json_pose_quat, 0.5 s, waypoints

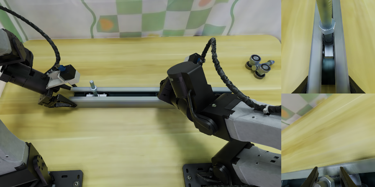R 253 -114 65, 77 16 -61, -19 -87 -46, 38. L 252 177 25, -3 -71 -71, -100 4 0, 55. Camera -87 -3 554, 54 -4 -84, -5 -100 2
{"right": {"position": [0.253, -0.114, 0.065], "rotation": [0.177, -0.878, 0.187, -0.402], "gripper": 0.038}, "left": {"position": [0.252, 0.177, 0.025], "rotation": [0.277, 0.640, -0.665, 0.265], "gripper": 0.055}}

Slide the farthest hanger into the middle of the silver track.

{"right": {"position": [0.261, -0.064, 0.075], "rotation": [0.193, -0.858, 0.222, -0.421], "gripper": 0.039}, "left": {"position": [0.252, 0.178, 0.025], "rotation": [0.278, 0.643, -0.661, 0.268], "gripper": 0.013}}
